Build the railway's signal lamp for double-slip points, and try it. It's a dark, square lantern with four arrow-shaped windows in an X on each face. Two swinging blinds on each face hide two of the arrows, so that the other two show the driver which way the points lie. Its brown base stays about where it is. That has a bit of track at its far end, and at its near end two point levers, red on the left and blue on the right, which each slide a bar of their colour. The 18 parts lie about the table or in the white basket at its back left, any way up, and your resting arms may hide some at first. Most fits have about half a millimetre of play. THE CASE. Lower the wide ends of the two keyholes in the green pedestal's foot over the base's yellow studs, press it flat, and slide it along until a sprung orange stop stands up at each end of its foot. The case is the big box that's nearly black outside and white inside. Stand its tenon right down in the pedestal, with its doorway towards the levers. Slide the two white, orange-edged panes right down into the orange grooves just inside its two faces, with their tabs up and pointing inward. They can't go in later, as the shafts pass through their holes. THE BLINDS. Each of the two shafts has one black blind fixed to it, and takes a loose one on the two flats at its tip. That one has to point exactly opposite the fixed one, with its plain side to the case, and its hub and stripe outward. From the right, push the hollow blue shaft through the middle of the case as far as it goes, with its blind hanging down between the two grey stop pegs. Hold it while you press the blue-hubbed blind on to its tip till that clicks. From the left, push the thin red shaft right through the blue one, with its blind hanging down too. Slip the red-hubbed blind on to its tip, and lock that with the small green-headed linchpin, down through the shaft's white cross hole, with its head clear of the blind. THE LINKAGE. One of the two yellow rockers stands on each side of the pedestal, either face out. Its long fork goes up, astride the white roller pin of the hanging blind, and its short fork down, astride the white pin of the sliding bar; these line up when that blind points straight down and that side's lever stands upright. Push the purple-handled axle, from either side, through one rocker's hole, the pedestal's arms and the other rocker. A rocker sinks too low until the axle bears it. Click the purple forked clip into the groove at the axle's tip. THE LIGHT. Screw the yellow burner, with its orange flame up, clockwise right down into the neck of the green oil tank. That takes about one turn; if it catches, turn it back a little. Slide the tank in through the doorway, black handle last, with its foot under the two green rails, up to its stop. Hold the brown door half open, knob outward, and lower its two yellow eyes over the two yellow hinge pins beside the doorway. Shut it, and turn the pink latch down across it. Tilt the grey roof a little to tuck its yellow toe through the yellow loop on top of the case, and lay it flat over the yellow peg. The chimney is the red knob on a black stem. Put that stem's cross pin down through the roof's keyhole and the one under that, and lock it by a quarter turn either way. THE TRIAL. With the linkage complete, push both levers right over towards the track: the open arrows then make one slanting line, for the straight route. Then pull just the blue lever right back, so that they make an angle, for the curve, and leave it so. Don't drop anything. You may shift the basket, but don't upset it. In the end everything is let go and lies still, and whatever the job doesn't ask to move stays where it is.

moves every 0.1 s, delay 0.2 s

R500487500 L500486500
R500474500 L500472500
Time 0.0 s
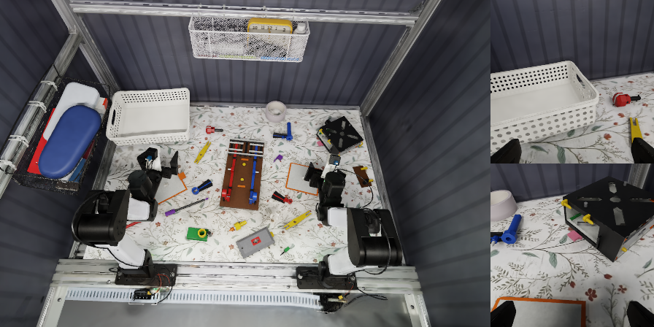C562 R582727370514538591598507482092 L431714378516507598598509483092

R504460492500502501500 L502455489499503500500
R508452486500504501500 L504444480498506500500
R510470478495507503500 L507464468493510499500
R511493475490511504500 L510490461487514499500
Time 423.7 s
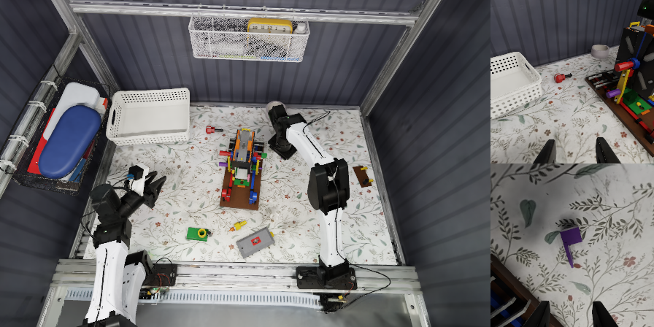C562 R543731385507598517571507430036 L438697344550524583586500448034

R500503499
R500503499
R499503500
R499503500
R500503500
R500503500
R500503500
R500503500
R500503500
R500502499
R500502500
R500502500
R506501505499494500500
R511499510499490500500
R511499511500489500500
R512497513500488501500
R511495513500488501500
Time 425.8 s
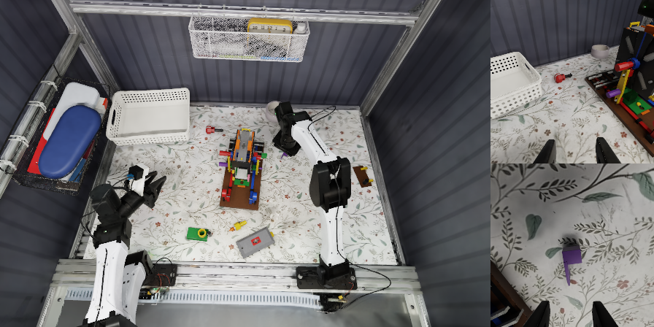C562 R548731390505598518582506444036 L438697344550524583586500448034

R504502507499493501500
R505502508500493502500
R504500507500495502500
R503499506500496502500
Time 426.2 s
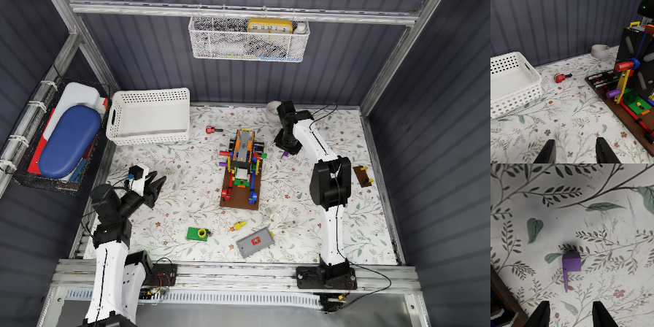C562 R550733391505599517586504449036 L438697344550524583586500448034

R500498505500497502500
R499498504
R499497504
R500497504
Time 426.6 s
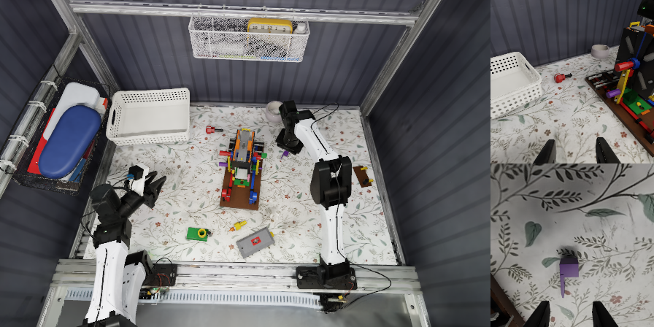C562 R550733391504599516587504450036 L438697344550524583586500448034

R500497503
hold
hold
hold
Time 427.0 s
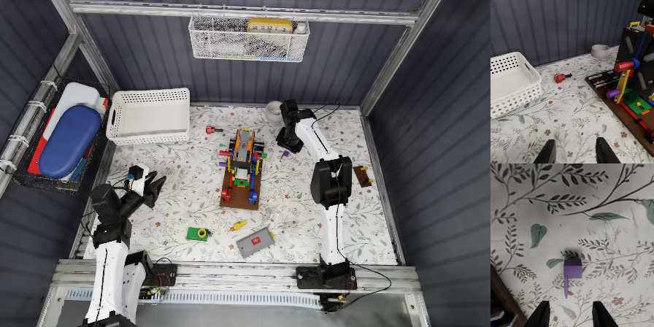C562 R550732392503598517587506451037 L438697344550524583586500448034

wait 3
R501510501
R501518502501499499500
R501520502
R502523502
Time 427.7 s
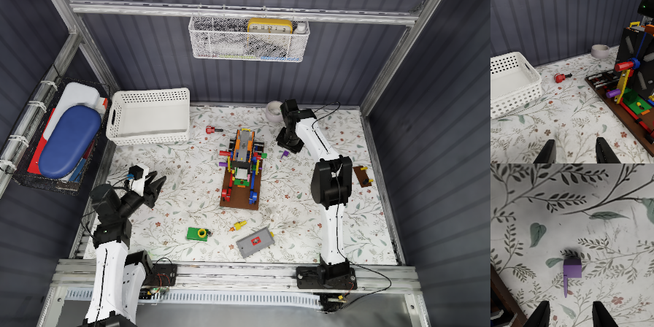C562 R550733392502599517587506452037 L438697344550524583586500448034

R502520504
R502519503
R502515502
R502513502
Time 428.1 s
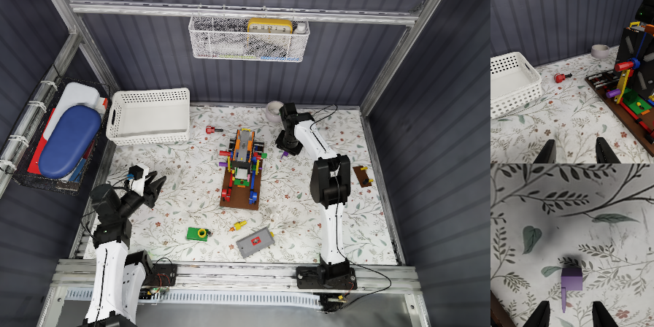C562 R550739393502599517588506452037 L438697344550524583586500448034

R502513502
R502514501
R503516500
R503516500
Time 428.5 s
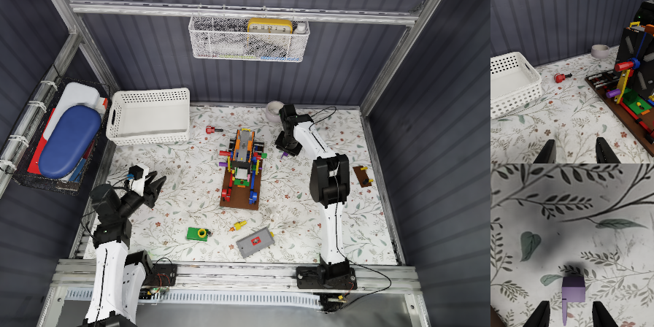C562 R550740394502598517588506452037 L438697344550524583586500448034

R503513500
R502510499
R502507498
R502506498
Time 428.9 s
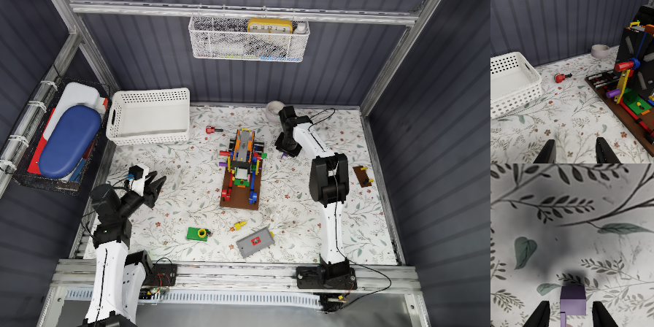C562 R550743394502598517588506452037 L438697344550524583586500448034

R502506498
R502506498
R502504498
R502502499
